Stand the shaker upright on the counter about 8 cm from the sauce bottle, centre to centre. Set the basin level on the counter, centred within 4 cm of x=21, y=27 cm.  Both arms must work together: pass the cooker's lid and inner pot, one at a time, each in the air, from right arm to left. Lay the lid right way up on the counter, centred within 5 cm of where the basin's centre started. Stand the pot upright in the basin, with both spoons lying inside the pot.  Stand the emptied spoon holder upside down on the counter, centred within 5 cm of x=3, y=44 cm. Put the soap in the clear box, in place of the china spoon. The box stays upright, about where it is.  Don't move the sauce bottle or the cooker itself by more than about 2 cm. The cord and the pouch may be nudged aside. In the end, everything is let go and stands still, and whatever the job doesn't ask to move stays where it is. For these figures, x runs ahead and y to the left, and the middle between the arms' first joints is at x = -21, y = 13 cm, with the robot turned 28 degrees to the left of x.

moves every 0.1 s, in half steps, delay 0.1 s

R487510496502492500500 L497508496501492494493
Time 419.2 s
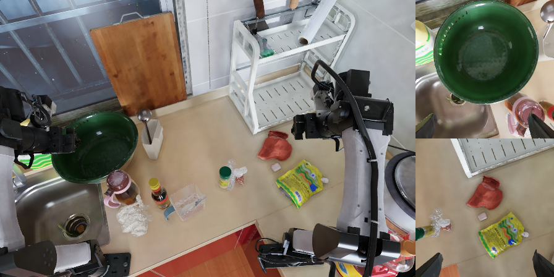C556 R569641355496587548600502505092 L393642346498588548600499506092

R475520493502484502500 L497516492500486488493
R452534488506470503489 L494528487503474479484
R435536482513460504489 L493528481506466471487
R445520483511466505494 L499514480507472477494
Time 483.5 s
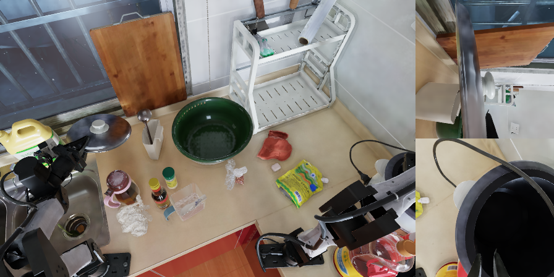C556 R638652325531591529594476476011 L398662364536507593504400506006

R593476470490520487500 L476588505485498496495
R567488473489516493500 L484578500485500494495
R567488471489518493500 L488576498485500496495
R571482471489518491500 L492576499488500498495
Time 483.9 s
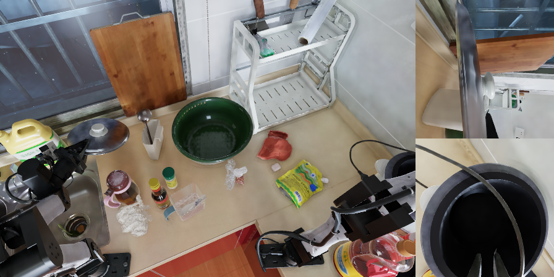C556 R651648324537590524591470471011 L394671367534510594505400508006

R581478469491520489500 L492584499486500498495
R569488469491520493500 L494578497485500496495
R543494474493516495500 L493570495487500496495
R523498479494512497500 L497564494490500497495
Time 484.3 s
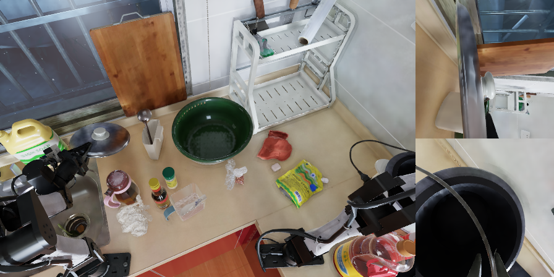C556 R661645322542588520588466466011 L392679369534512593506401511006

R512498482494510499500 L499564492487500496495
R512500482496510499500 L503558490487500496495
R512504484496508501500 L503550490489500495495
R510506485496508501500 L503546490489500495495
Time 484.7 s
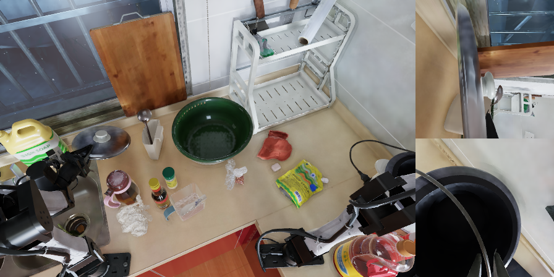C556 R661644322543588520587465466011 L391684369534514593507401512006

R510504485496508501500 L503548490489500495495
R510504485496508501500 L503546490489500495495
R510504485496508501500 L501546490489500495495
R510504485496508501500 L503540490489500493495
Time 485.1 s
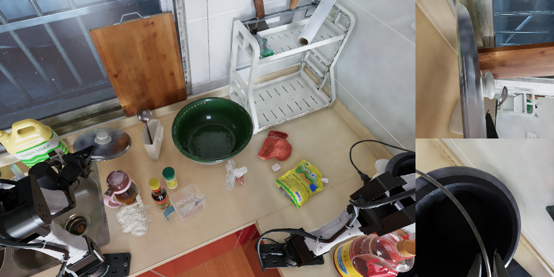C556 R661644322543588520587465466011 L391687370534515593508401514006

R510504485496508501500 L502532488491500495495
R508504485496508501500 L502524488491500495495
R507502489496506499500 L502522488493500495495
R503500494 L502522488493500495495
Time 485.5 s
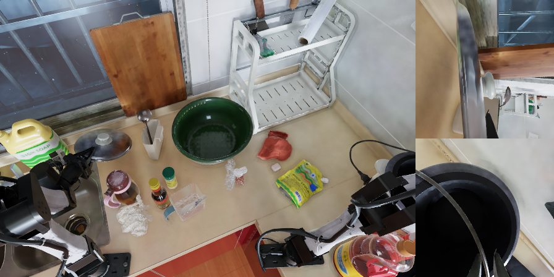C556 R662645320543588517586465464011 L391689370534516593508401515006

L502524488491500493495
L504524487491500493495
L504524487491500495495
L504524487491500493495
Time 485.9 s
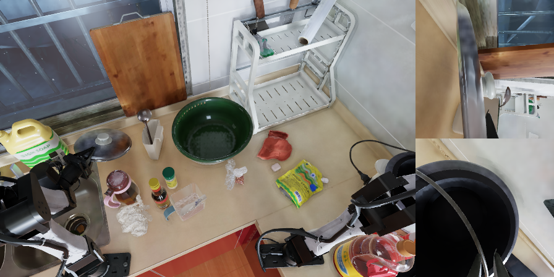C556 R663645320544588516586464463011 L391689370534516593508401514006

L504522487491500493495
L504524487491500493495
L504522487491500493495
L504522487491500493495
L504522487493500493495
L504522487493500493495
L504536487491500493495
L504552485487500494495
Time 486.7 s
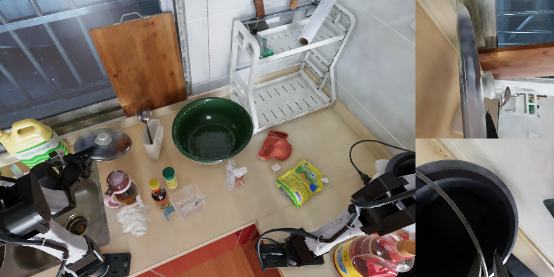C556 R663645320544588516586464463011 L391689370534516593509401513006

L503562479477500497516
L501562474468498502516
L498550472467498508526
L491522479474500518514
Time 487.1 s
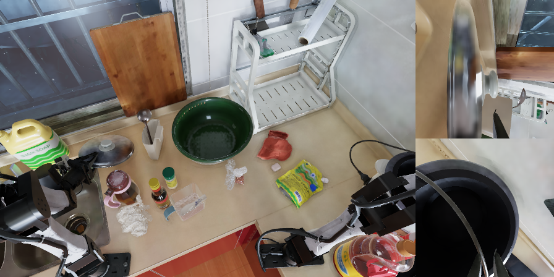C556 R663645320544589516586464463011 L392698367535529589505404529024

L484510486477500521514
L482510486477500523508
L482512484477500523515
L482514482475500521511
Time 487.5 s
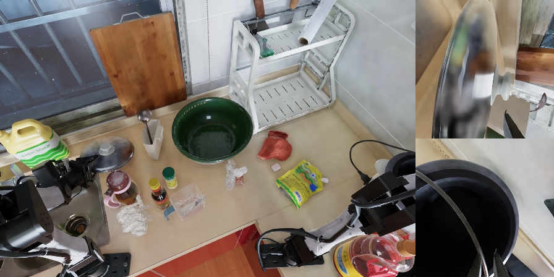C556 R663645320544589516586464463011 L391702363533548581512413547047

L484514484473500522508
L486514484473500522500
L486514486472500520500
L490516485470502518500
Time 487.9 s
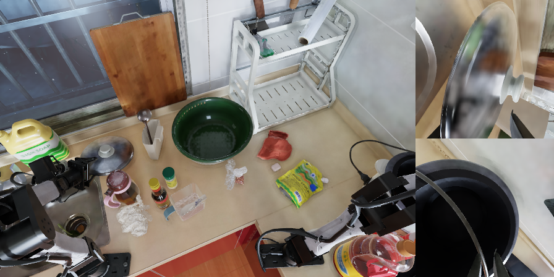C556 R663645320544589516586464463011 L388705360528564572518423562054

L491512481468502518500
L491508477468502518500
L488494469476502515500
L485478466483502512500
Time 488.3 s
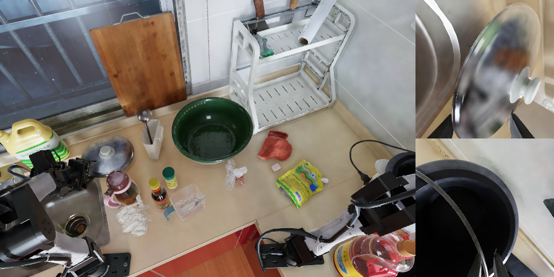C556 R663645320544588516586464463011 L387707356524578558524437574055

L483458460491502509500
L482448456495500507500
L484464468
L492482483
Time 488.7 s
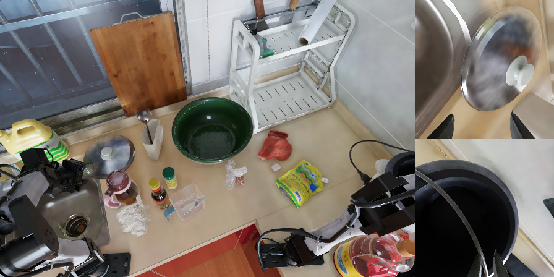C556 R663645320544588516586464463011 L385700352522580556527440575055

L498502488
L502506486494500497500
L500506488494498497500
L500506488496498497500
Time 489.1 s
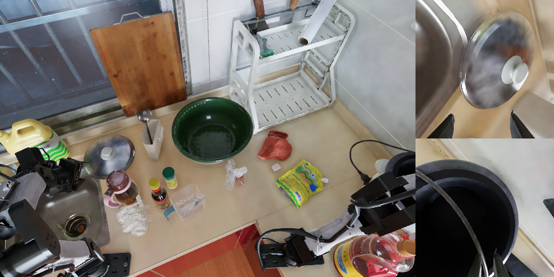C556 R663645320544588516586464463011 L384698351521580557529440574055

L500506488496498497500
L500508488496498497500
L502506488496498497500
L503506490493498495500
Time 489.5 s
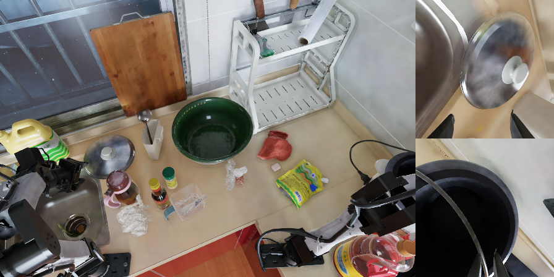C556 R663645320544588516586464463011 L384698351520580557530440574055

L503506490493498495500
L503506490495498495500
L502510488493498495500
L504510487493498495500
L504510487493498495500
R506514503 L512500484496504501500
R513526506 L517488480499510504500
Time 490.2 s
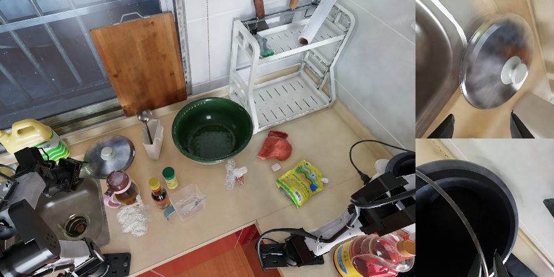C556 R663645320545588516585463463011 L384698351520580557530440574055

R521546507 L531470474504522514500
R527560509 L539458473509532521500
R528568510 L543452472512538527500
R526570511499500506500 L545452474512542529500
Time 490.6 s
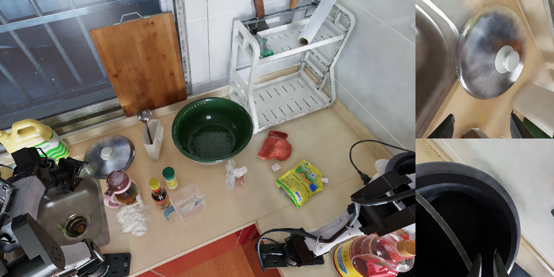C556 R668654322546588516585463463011 L388690348520578559545439565055

R490556499496502517500 L545452474510544529500
R458548489495506527500 L543450476512544531500
R433540483492508533500 L541450476512544531500
R425526480492510533500 L541450476512542531500
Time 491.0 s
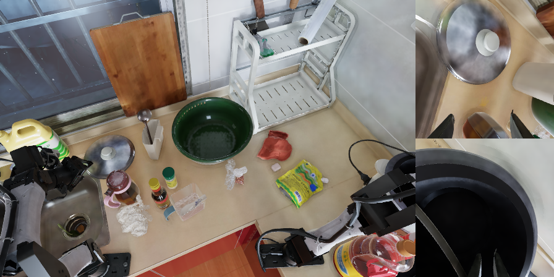C556 R663661320536593513588471462011 L395681345521576561567443548055

R421510480494512529500 L541450476512542531500
R419500482495512527500 L543452474512542531500
R417498483497514521500 L543452474512542531500
R417498485498514518500 L541454474510542531500
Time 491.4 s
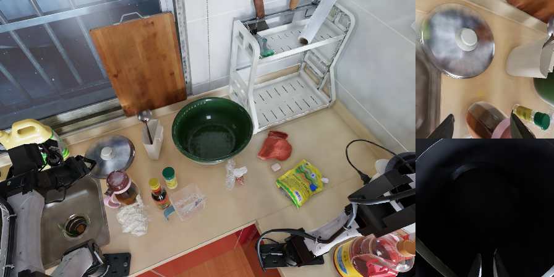C556 R650662316521597508589484457011 L402671342522574563584452527055

R415498483498514514500 L541454474510542531500
R415496483499514510500 L539454475510542531500
R415498483499510508500 L539454475512542531500
R415500481501508506500 L539454475512542531500
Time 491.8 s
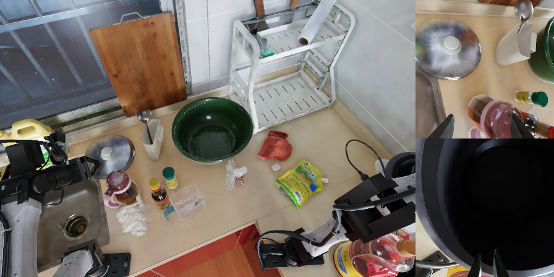C556 R636661312516598506587489451011 L408661339525572564594466503055

R419510482 L539454475510542531500
R419520482 L539454475510542533500
R436524488 L537456475510540533500
R455524492 L537458473510540533500
